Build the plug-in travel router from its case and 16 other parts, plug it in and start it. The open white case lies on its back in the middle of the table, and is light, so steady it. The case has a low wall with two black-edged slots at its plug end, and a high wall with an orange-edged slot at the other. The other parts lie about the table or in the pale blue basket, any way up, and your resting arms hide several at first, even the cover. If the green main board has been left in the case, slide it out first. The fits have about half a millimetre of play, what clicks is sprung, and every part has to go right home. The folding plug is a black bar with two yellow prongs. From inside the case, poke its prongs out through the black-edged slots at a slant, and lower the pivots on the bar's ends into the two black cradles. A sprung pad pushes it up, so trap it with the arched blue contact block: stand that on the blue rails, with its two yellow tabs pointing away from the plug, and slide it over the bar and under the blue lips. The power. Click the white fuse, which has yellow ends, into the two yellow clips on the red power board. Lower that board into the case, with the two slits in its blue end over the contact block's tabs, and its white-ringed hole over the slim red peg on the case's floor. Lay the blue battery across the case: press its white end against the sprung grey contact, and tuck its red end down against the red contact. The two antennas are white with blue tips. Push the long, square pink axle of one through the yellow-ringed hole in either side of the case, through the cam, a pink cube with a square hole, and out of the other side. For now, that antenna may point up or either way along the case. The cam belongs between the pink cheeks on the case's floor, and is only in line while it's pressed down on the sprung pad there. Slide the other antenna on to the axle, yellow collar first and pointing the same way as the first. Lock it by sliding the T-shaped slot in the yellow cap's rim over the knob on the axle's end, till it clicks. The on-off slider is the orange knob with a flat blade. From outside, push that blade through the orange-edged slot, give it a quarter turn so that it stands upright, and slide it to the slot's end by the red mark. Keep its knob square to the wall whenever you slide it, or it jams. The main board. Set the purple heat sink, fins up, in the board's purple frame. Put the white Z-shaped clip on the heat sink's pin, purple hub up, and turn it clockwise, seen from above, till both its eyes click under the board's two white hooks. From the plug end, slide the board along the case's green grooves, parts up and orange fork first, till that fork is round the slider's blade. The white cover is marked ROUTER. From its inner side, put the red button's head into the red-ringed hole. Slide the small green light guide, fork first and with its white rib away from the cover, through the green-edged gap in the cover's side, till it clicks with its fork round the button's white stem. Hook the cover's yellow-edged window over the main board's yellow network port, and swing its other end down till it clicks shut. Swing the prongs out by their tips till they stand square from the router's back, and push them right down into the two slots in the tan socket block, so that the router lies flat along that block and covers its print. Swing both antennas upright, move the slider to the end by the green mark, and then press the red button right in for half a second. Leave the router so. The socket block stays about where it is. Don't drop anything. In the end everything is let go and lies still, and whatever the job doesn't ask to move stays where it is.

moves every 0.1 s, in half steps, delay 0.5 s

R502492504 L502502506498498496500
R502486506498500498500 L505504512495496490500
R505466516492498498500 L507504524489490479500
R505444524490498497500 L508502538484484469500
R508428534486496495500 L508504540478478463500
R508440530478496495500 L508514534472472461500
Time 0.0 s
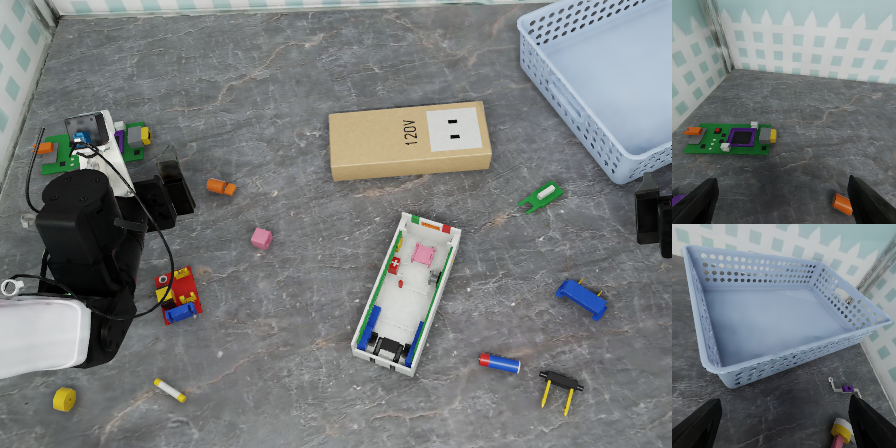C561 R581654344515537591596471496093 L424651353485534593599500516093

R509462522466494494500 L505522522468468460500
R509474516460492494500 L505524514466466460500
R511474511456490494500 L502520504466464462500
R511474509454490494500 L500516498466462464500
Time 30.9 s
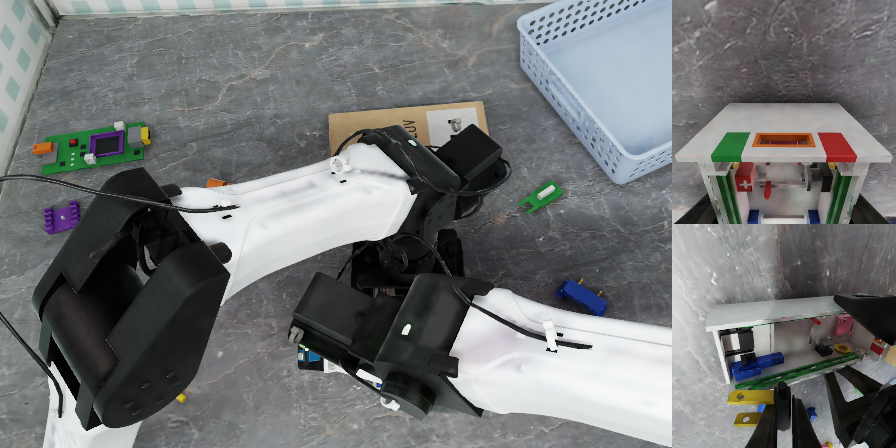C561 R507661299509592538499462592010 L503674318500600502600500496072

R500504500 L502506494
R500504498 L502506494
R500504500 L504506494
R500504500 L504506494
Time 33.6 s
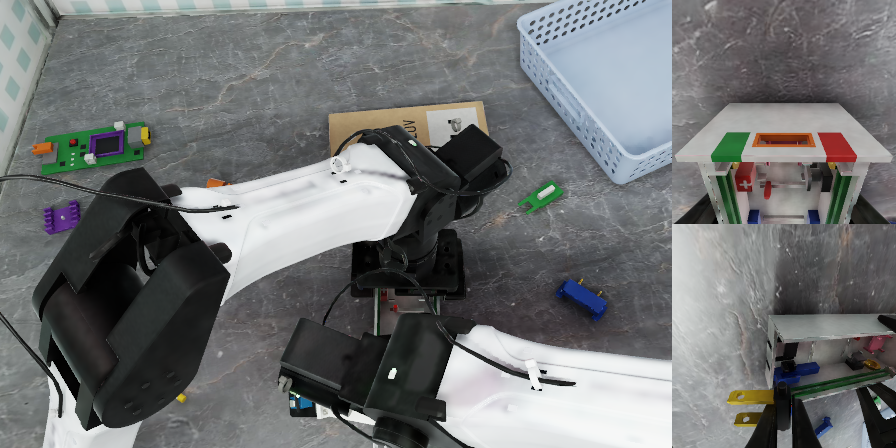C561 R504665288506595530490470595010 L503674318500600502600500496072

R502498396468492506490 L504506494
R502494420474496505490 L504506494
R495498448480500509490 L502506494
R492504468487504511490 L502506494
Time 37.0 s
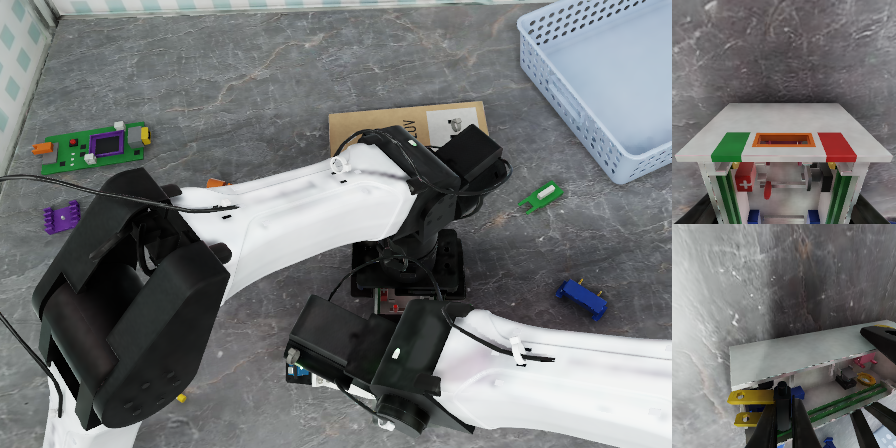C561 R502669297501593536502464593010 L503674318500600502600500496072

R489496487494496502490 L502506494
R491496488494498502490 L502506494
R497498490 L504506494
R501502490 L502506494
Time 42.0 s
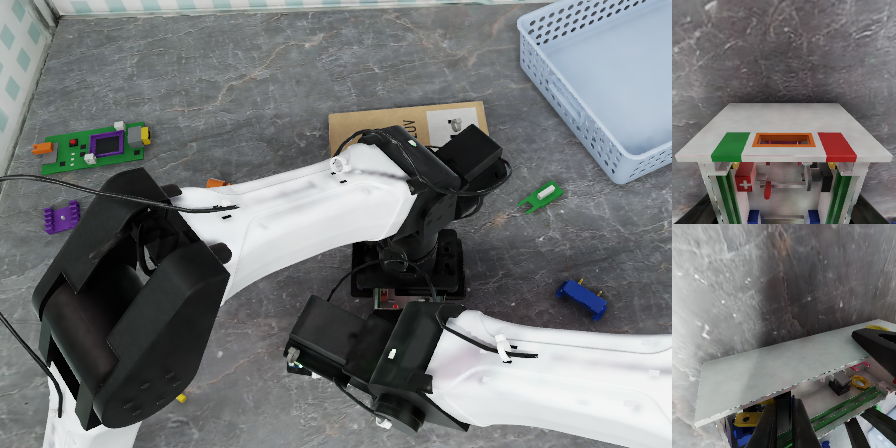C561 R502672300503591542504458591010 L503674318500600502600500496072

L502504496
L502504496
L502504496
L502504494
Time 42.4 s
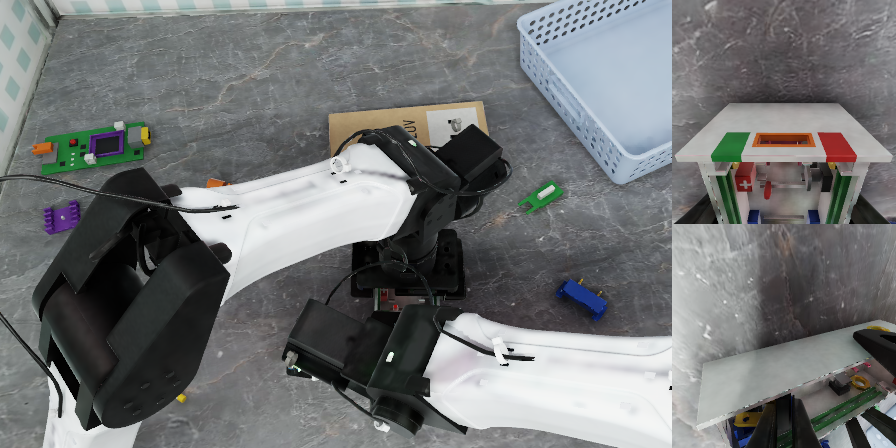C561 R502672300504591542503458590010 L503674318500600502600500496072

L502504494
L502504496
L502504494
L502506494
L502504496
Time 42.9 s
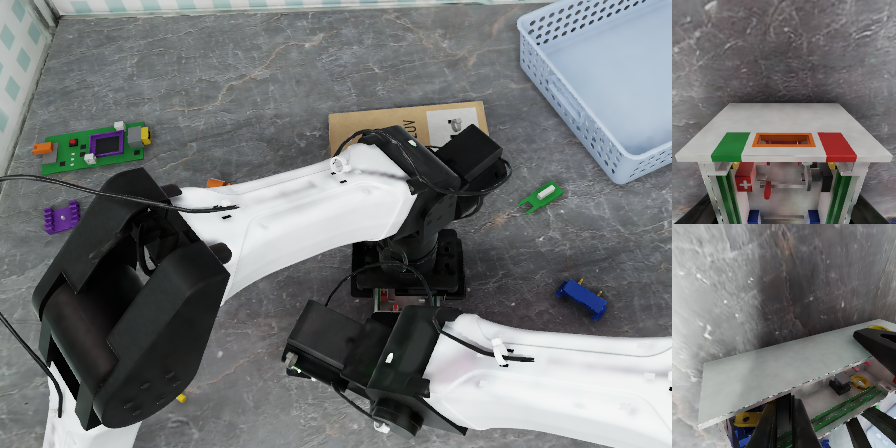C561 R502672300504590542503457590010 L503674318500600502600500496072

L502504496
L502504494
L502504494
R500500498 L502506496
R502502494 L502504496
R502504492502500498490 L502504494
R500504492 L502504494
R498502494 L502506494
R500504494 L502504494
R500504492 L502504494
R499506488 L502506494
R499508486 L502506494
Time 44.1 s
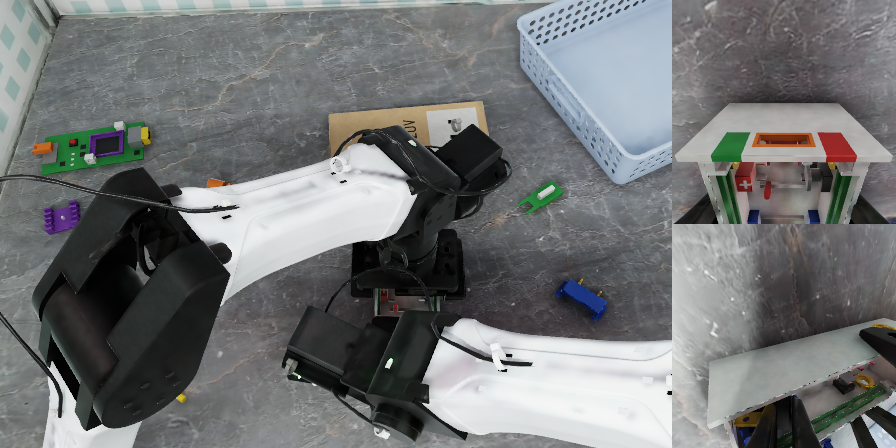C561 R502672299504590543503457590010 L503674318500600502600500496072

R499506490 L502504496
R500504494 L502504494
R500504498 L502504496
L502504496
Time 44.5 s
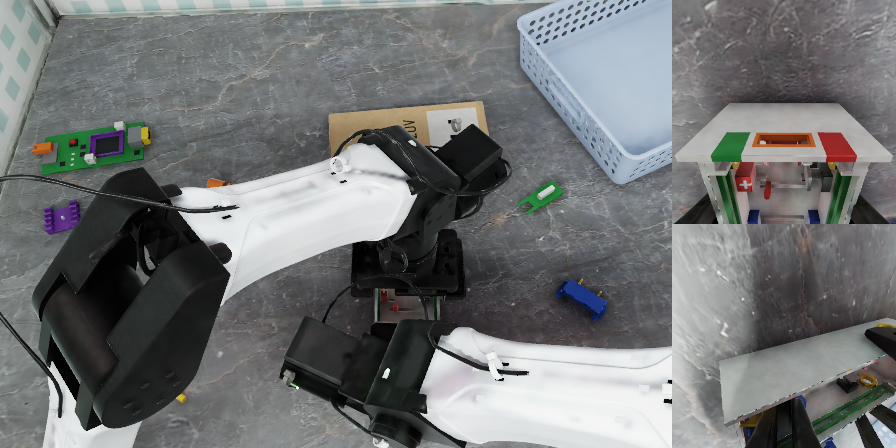C561 R502673297505590543503457590010 L503674318500600502600500496072

L502504494
L502504496
L502504494
L502504494
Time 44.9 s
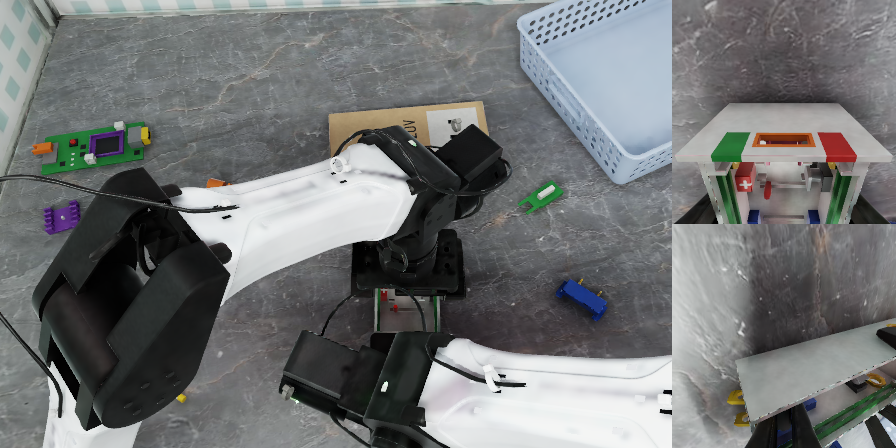C561 R502674295505590543503457590010 L503674318500600502600500496072

L502504496
L502504494
L502504496
L502504496
L502504496
L502504496
L502504496
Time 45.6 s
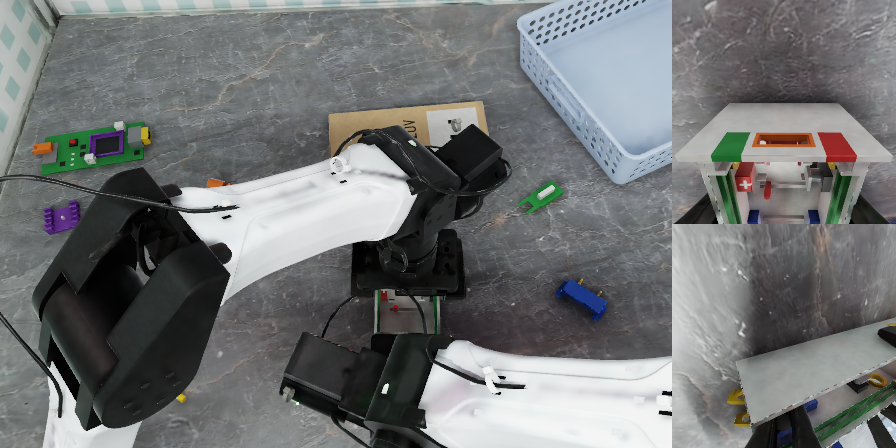C561 R502674295505590543503457590010 L503674318500600502600500496072

L502504496
R502500500494500500490 L502504496
R502502502490500501490 L502504494
R502504500480500503490 L502504496
R502506498472498503490 L502504496
R502508496470498502490 L502504494
R502510494472496499490 L502504494
R502510492478494499490 L502504496
R501510490482496499490 L502504494
R502508492486496499490 L502504496
R502508492488496499490 L502504494
R502508492488496499490 L502504496
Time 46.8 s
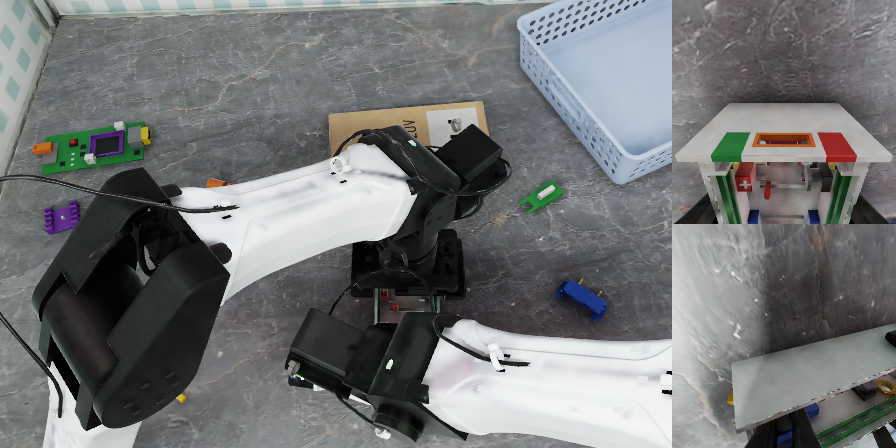C561 R502675296503594535505465593010 L503674318500600502600500496072

R502508492490496499490 L502504496
R502508492490498499490 L502504496
R502508492492498498490 L502504496
R502508492494498498490 L502504494
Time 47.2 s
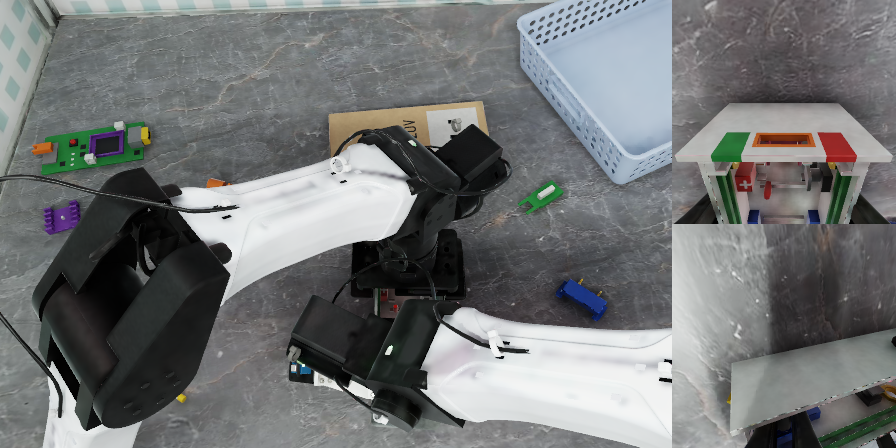C561 R502675296503595532505468595010 L503674318500600502600500496072

R502508492 L502504496
R502508492 L502504496
R502508492 L502504496
R502508492 L502504496
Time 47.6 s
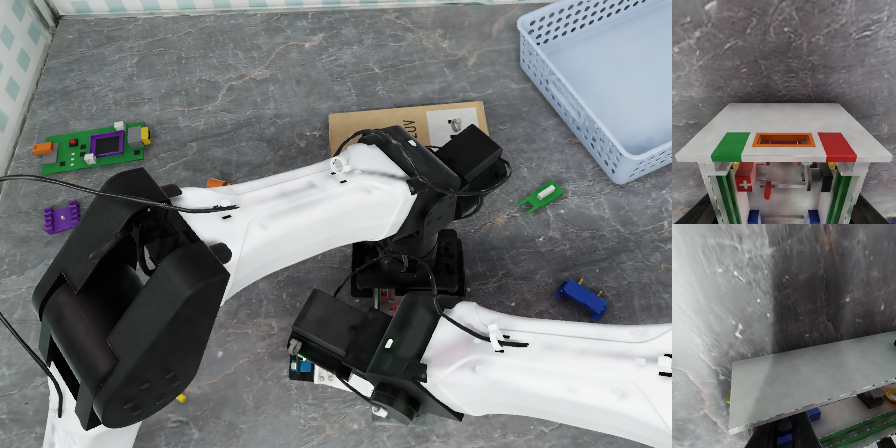C561 R502675296503596529504471596010 L503674318500600502600500496072

R504508492 L502504496
R502508492 L502504496
R502506494 L502504496
R502504496 L502504496
R502504496498500500514 L502504496
R502502500500500500512 L502504496
R502500502502500500510 L502504496
R502494502 L502504496
R502494502 L502504496
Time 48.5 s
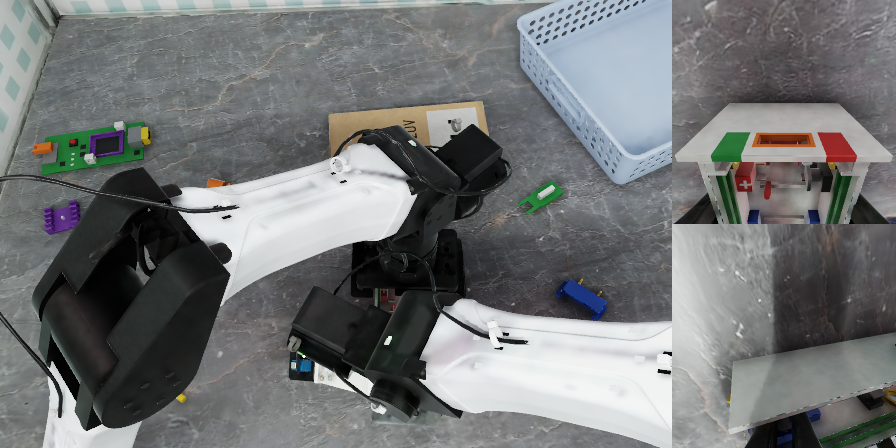C561 R502675296503596528503472596010 L503674318500600502600500496072

R502492500 L502504496
R502478496 L502504496
R499464490 L502504496
R501446486 L502504496
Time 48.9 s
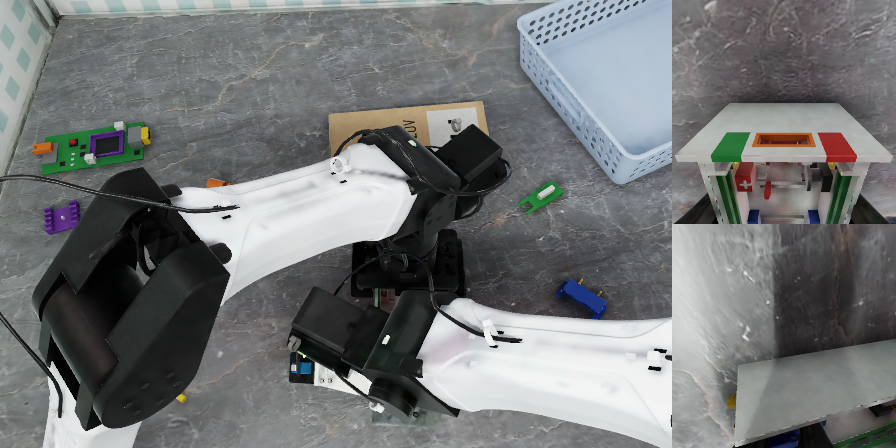C561 R502676296503596526503474596021 L503674318500600502600500496072

R501428482 L502504496
R501432484 L502504496
R495444490 L502504496
R494458496504502506500 L502504496
R488462503506502508500 L502504496
R482462507509502510500 L502504496
R480462509511502511500 L502504496
R481464511509502512500 L502504496
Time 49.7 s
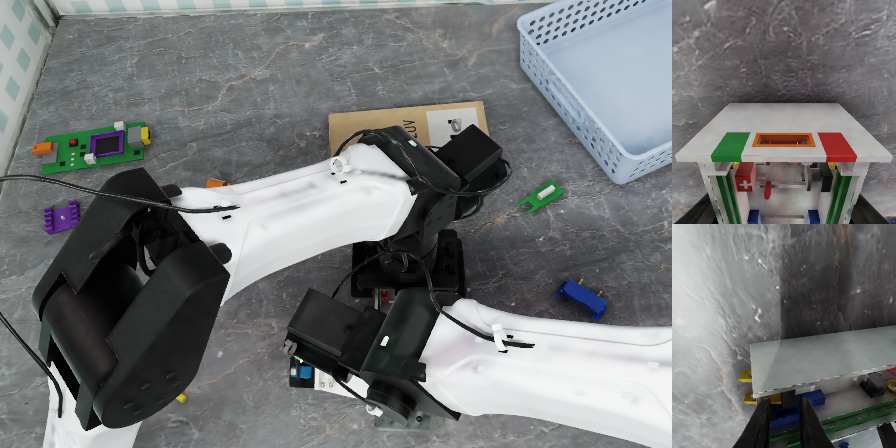C561 R503672293505597525501475597021 L503674318500600502600500496072

R485474511509502510500 L502504496
R492488508506502504500 L502504496
R500500506 L502504496
R500502504 L502504496
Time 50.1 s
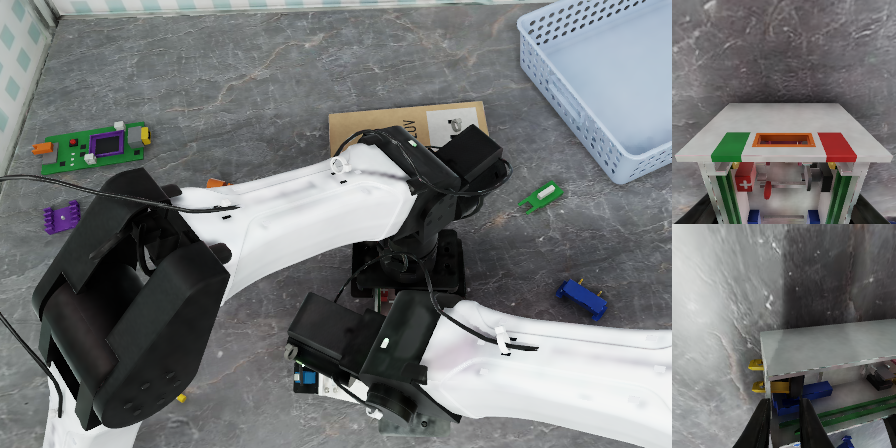C561 R504671292507597524501476597021 L503674318500600502600500496072

R500502504 L502504496
L502504496
L502504496
L502504496
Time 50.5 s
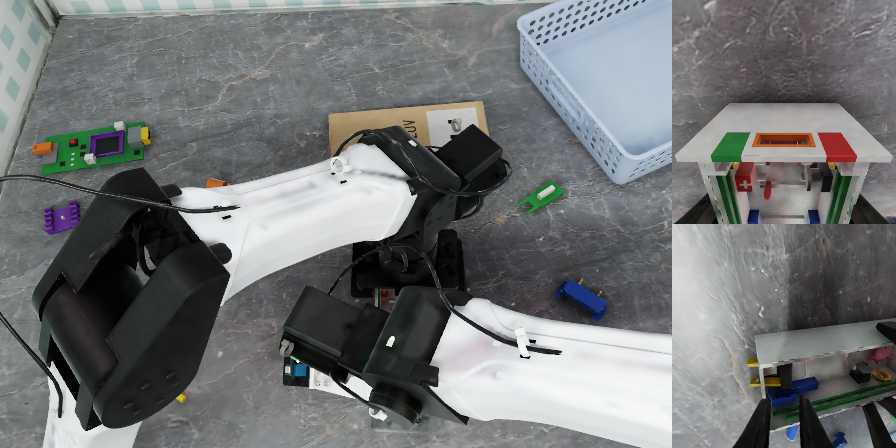C561 R502667293502596526503474596021 L503674318500600502600500496072

L502504496
L502504496
L502504496
L502504496
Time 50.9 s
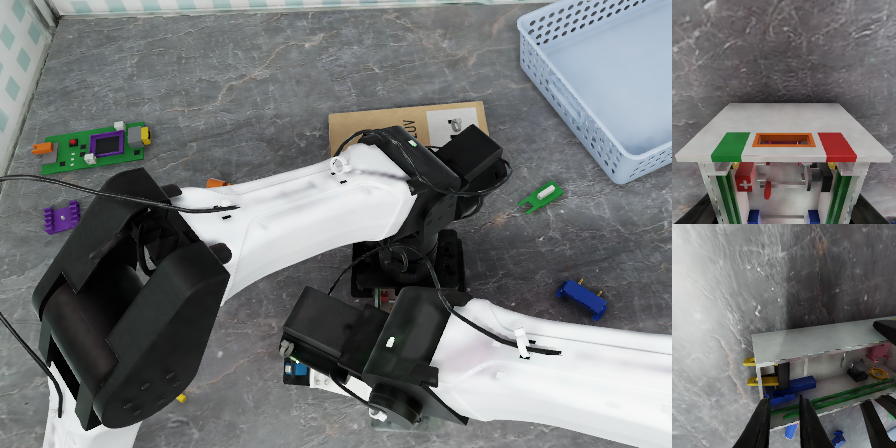C561 R502667293503596527503472596021 L503674318500600502600500496072

R508490496504498498517 L502504496
R518478493508498496517 L502504496
R541446486522496491509 L502504496
R567416482531494486500 L502504496
R593392483541494480500 L502504496
R610386488545496476500 L502504496
R620392500545500472500 L502504496
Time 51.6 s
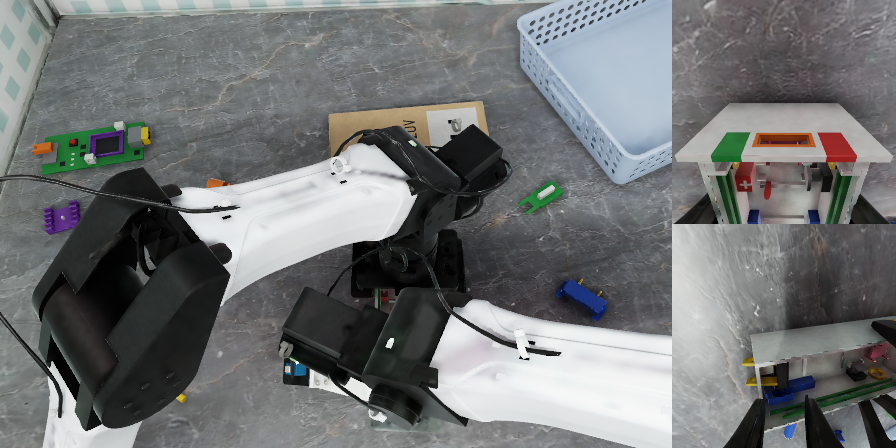C561 R502667293503596528503471596033 L503674318500600502600500496072

R628394505544502470500 L502504496
R633396515542506470500 L502504496
R637398519540508470500 L502504496
R631418521530514470500 L502504496
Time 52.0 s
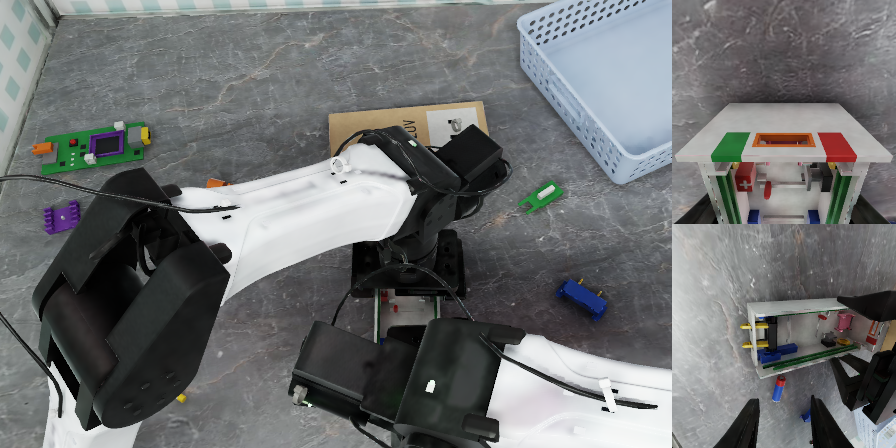C561 R508653290502590544498456590037 L503674318500600502600500496072

R623436521522516471500 L502504496
R613450522515518473500 L502504496
R611466522505526478500 L502504496
R611480522497530480500 L502504496
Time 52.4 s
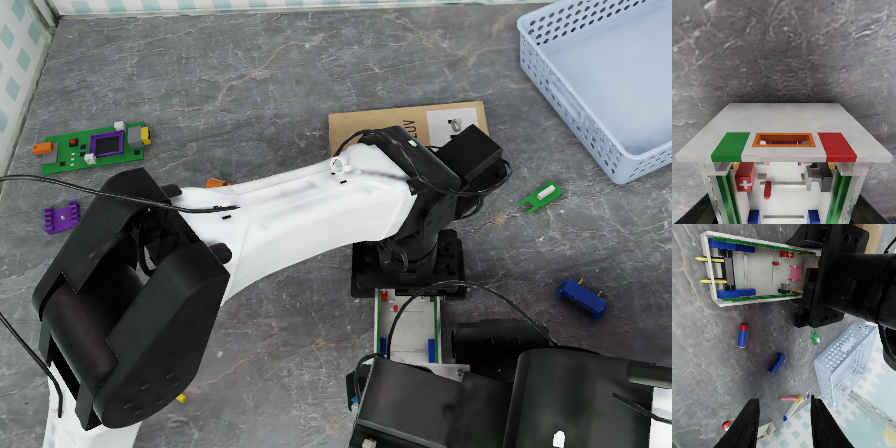C561 R522635290508578562494438578037 L503674318500600502600500496072

R589490515495524484500 L502504496
R573512510485524489500 L502504496
R562532507476526495500 L502504496
R554558507466532502500 L502504496
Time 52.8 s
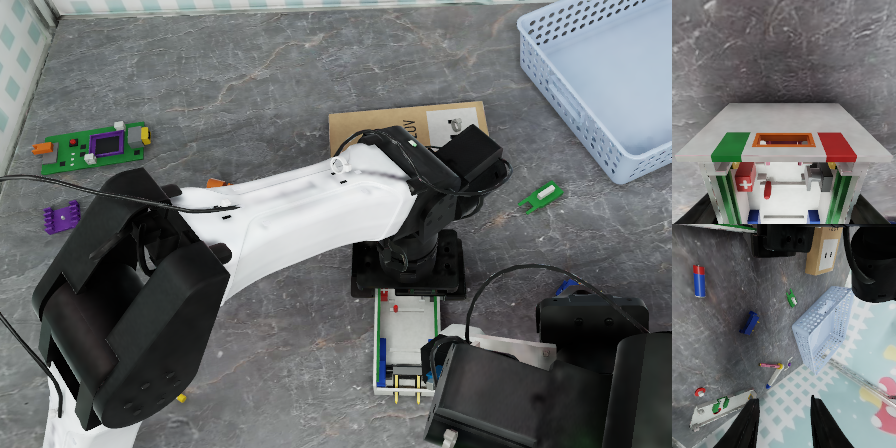C561 R538625293520570569494431572037 L503674318500600502600500496072

R540576504460530506500 L502504496
R518594503457526514500 L502504496
R506600504457524520500 L502504496
R494600508459524528500 L502504496
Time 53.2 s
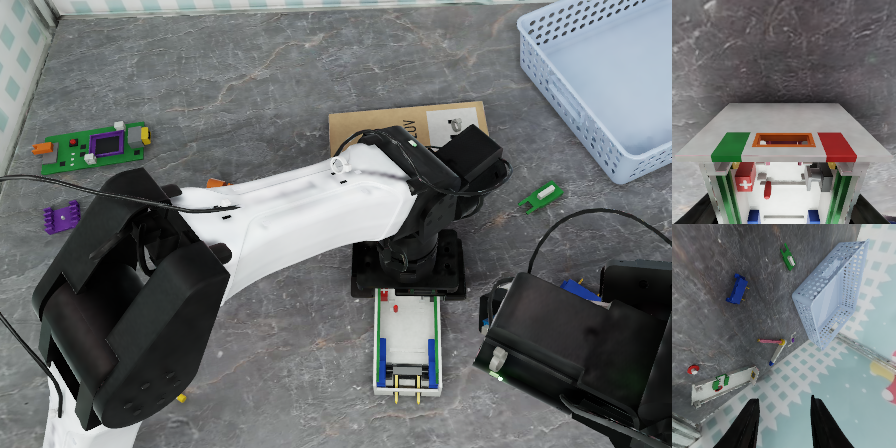C561 R551624297534570562503433574037 L503674318500600502600500496072

R487598513462524532500 L502504496
R479598519464522538500 L502504496
R475598523466520540500 L502504496
R471594528468518544500 L502504496
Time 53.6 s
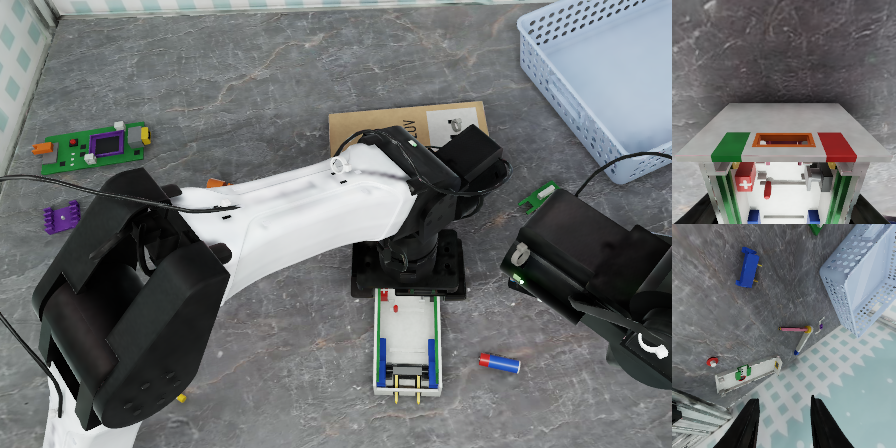C561 R558633300542580543521446581037 L503674318500600502600500496072

R469584528472516542500 L502504496
R473566519478510535500 L502504496
R473552519484508533500 L502504496
R475540517488506531500 L502504496
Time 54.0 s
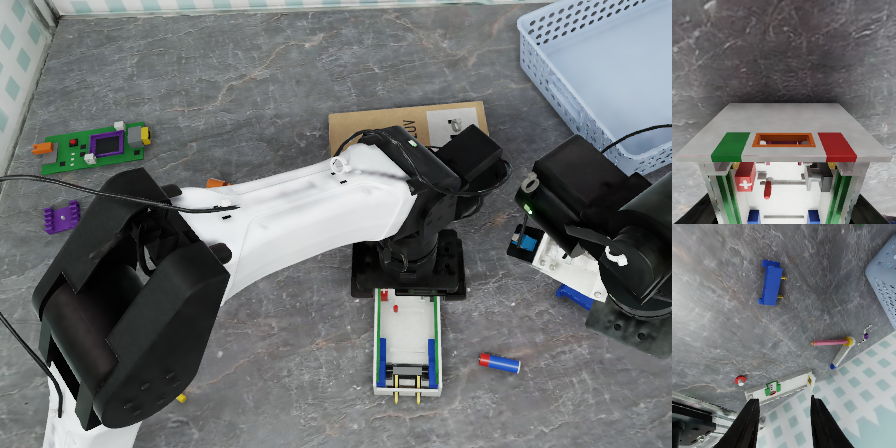C561 R558646304535591522541464584037 L503674318500600502600500496072

R481536517489506527500 L502504496
R483530517491504524500 L502504496
R485524513491504521500 L502504496
R485518511493502518500 L502504496
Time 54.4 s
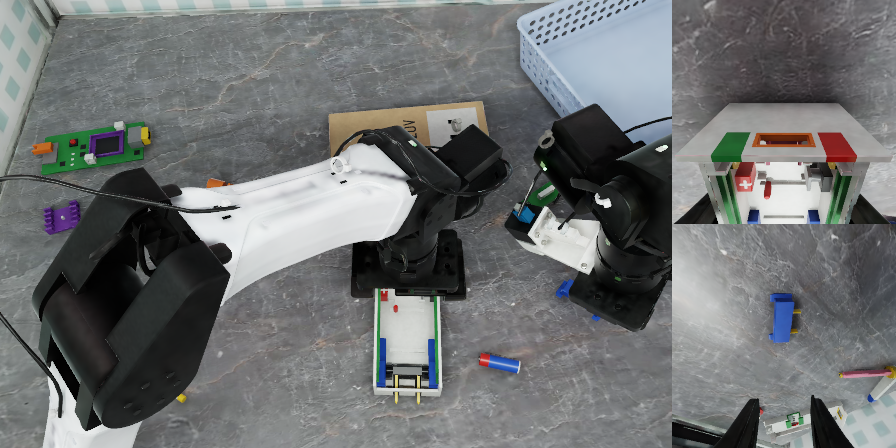C561 R556658310521597508554481582037 L503674318500600502600500496072

R486516509493502516500 L502504496
R490516507493502516500 L502504496
R492518506493502514500 L502504496
R492516506493502514500 L502504496
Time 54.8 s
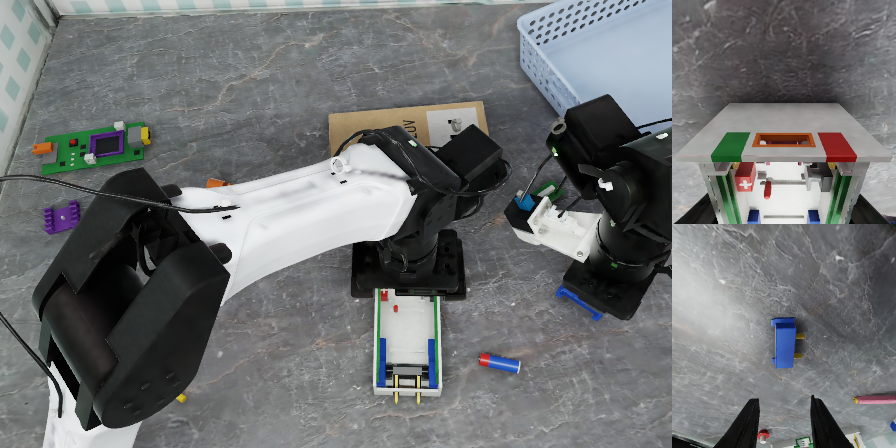C561 R554663313511599504560490580037 L503674318500600502600500496072

R490512505495500512500 L502504496
R492508500495498510500 L502504496
R494506496494498508500 L502504496
R496504496494498506500 L502504496
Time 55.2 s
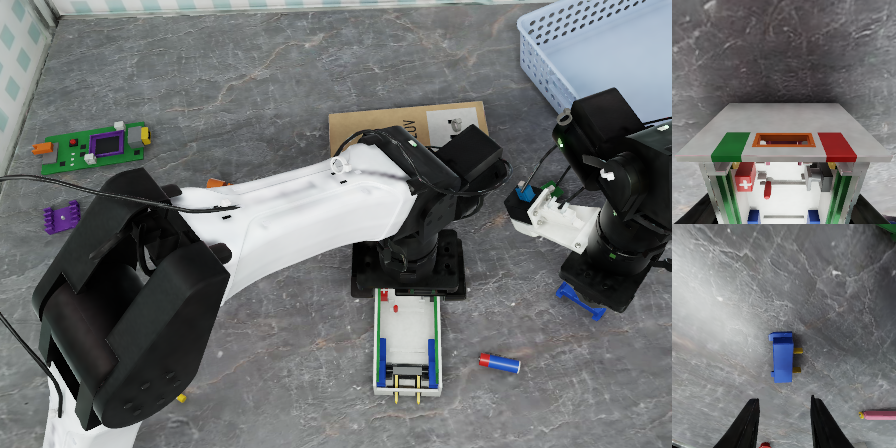C561 R553665315506600502562495578037 L503674318500600502600500496072

R496506494494498506500 L502504496
R496504494494498506500 L502504496
R498504494496498504500 L502504496
R498504494 L502504496
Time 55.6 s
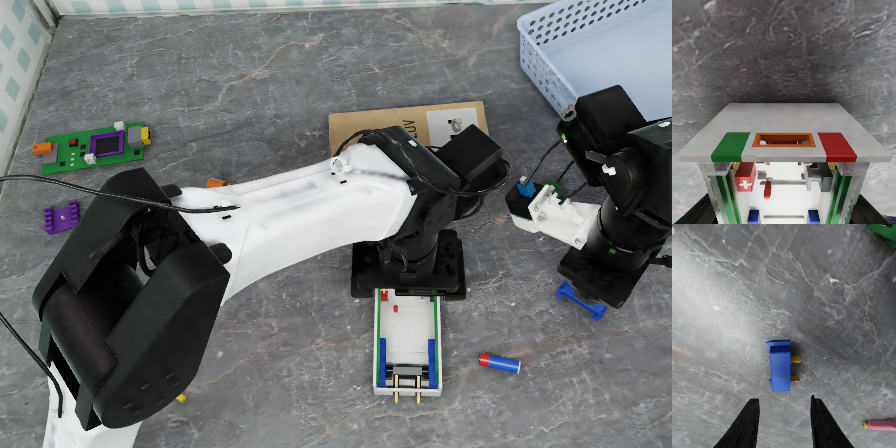C561 R553666316503600501563497578037 L503674318500600502600500496072

R500502494 L502504496
R500502496 L502504496
R502502496 L502504496
R502502496 L502504496
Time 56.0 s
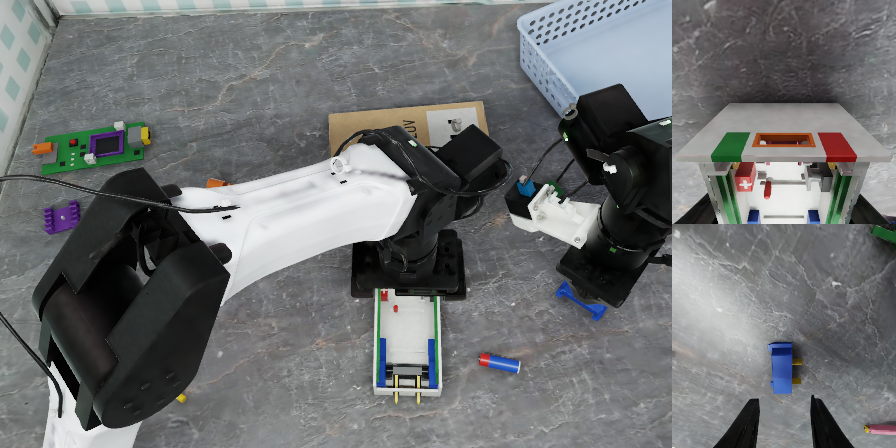C561 R552667316501600501563499578037 L503674318500600502600500496072

R502502496 L502504496
R502502496 L502504496
R502502496 L502504496
R502502496 L502504496
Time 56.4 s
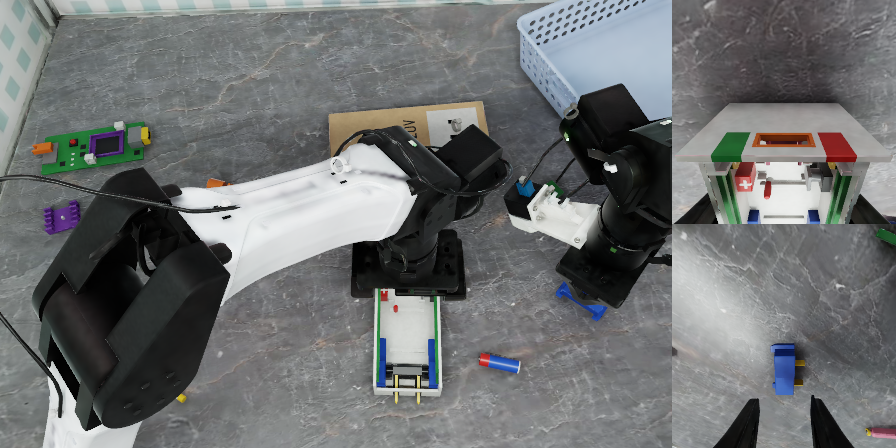C561 R552667316500600500562500578037 L503674318500600502600500496072

R502502496 L502504496
R504510496 L502504496
R504518498 L502504496
R504526500500502502500 L502504496
R502530504 L502504496
R500528506 L502504496
R497520510 L502504496
R495516510 L502504496
R497516510 L502504496
R496518506 L502504496
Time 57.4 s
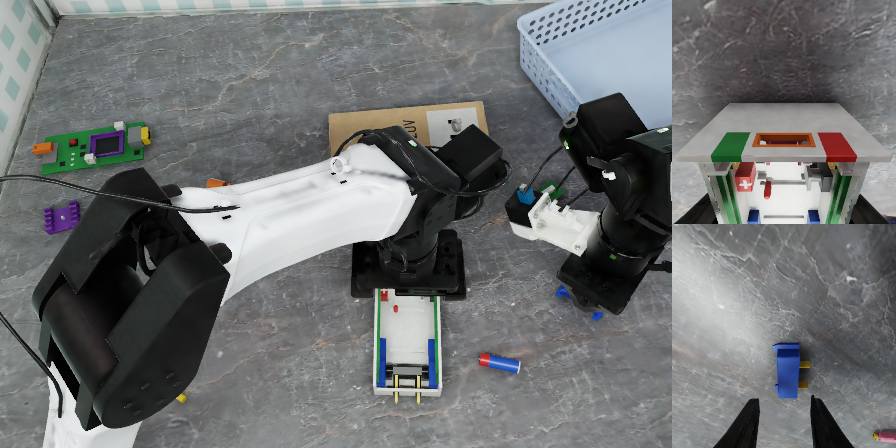C561 R553669315501600498563501578037 L503674318500600502600500496072

R496518506 L502504496
R496516506 L502504496
R496510506 L502504496
R498506506 L502504496
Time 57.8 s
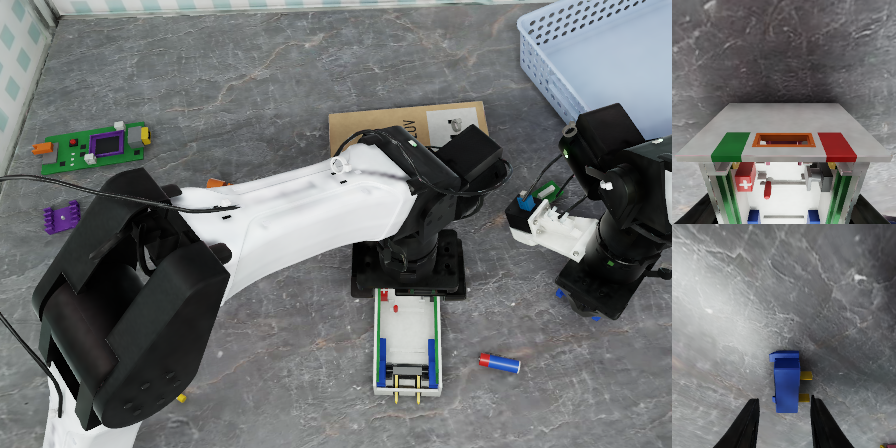C561 R553673315500600499563501578037 L503674318500600502600500496072

R498504506 L502504496
R498504504 L502504496
R498504502 L502504496
R498502502 L502504496
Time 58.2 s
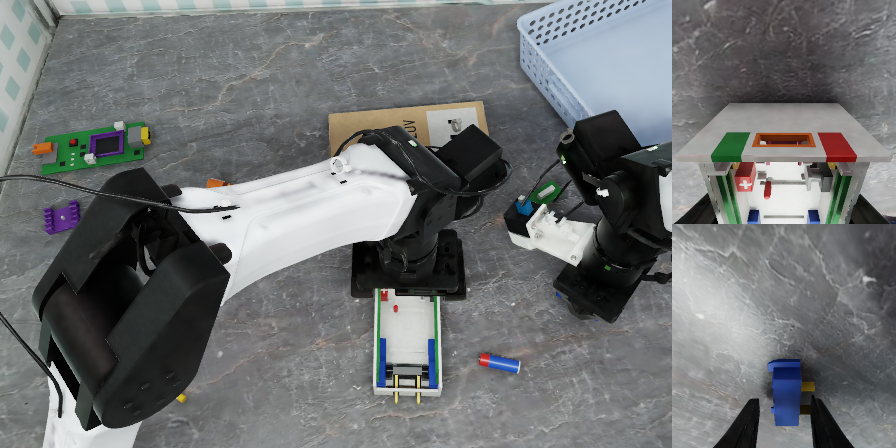C561 R553675315500600499563501578037 L503674318500600502600500496072

L502504496
L502504496
L502504496
L502504496
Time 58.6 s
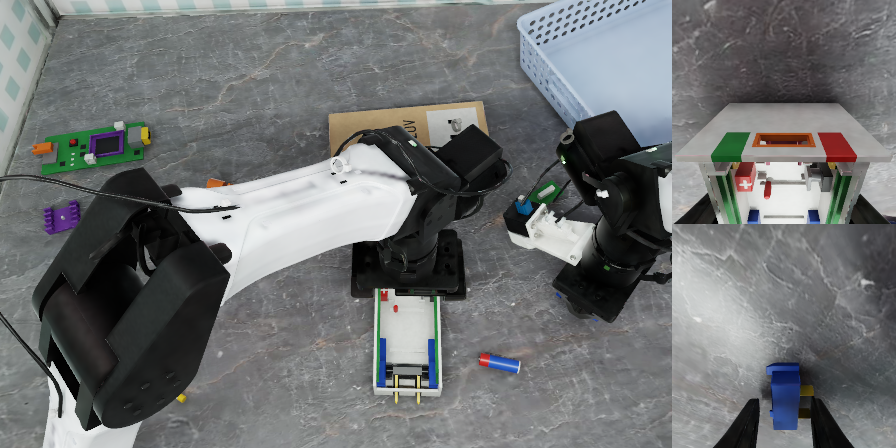C561 R553675315500600499563501578037 L503674318500600502600500496072

L502504496
L502504496
L502504496
R500500500500500500494 L502504496496500500504
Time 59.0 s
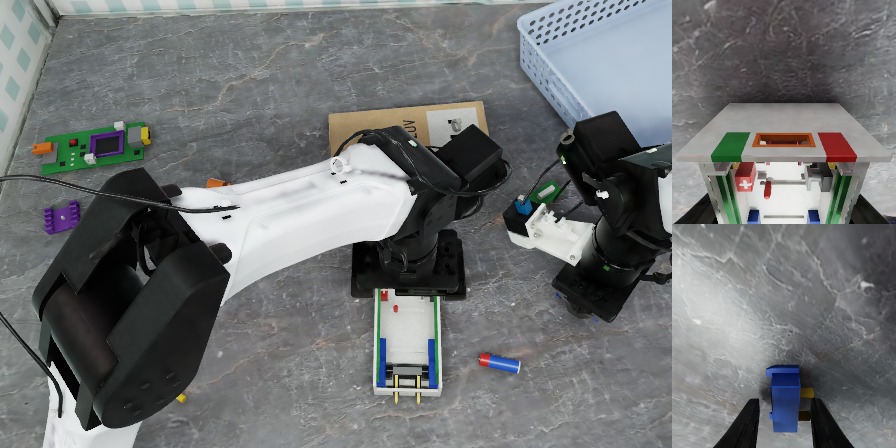C561 R553676315499600500563501578037 L503674318500600502600500496072

R500500500500500500494 L502504496
R500500500500500500488 L502504496
R500500500500500500488 L502504496
R500500500500500500488 L502504496
R500500500500502500488 L502504496
R500500500500500500489 L502504496
R500500500500500500490 L502504496
R500500500500500500494 L502504496
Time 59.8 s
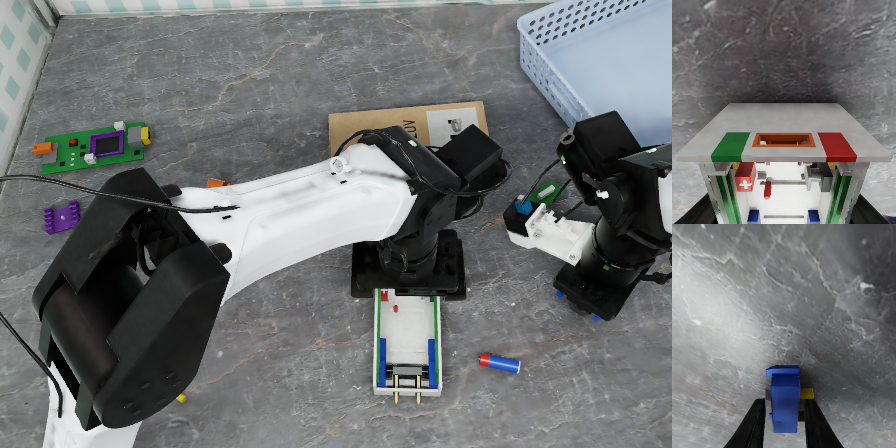C561 R553676315499600500563501578026 L503674318500600502600500496072

R500500500500500500494 L502504496
R500500500500500500494 L502504496
R500500500500500500504 L502504496
L502504496
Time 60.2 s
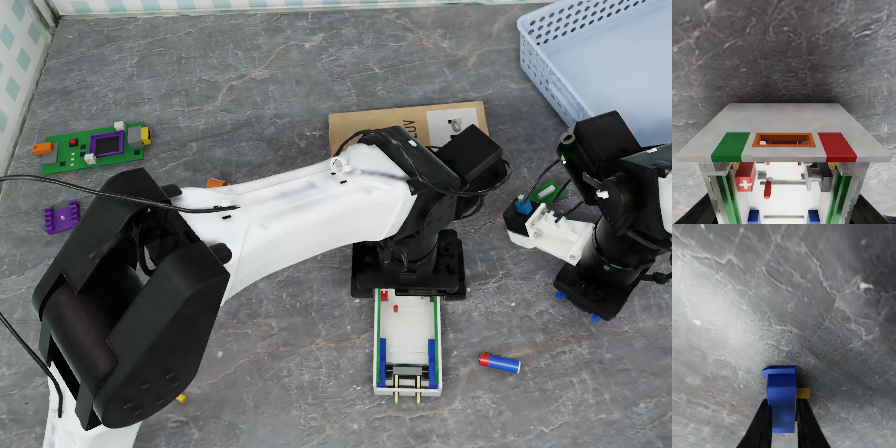C561 R553676316499600500563501578018 L503674318500600502600500496072

L502504496
R500490500 L502504496
R500478500 L502504496
R500464500 L502496498
R500452500 L502488498
R498452504 L502474498498496500500
R498460506 L502462496500492500500
R498468504 L497462486500478500500
R498474506 L489462481500464500500
